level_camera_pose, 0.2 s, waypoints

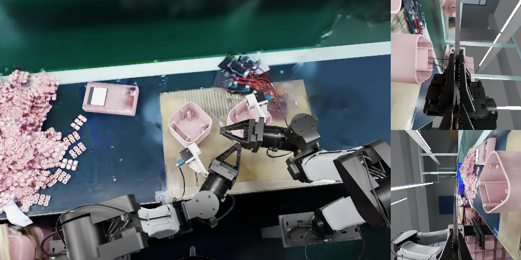R 75 806 262, -99 3 14, 3 100 -1, 6. L 103 804 215, 51 3 86, -4 -100 5, 9. Camera 958, 0 95 31, 100 0 0
R519702315401503514503600499006 L526701304551503586496400505009

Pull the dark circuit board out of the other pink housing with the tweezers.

R518701317401503516503600499000 L526701304551503586496400505004
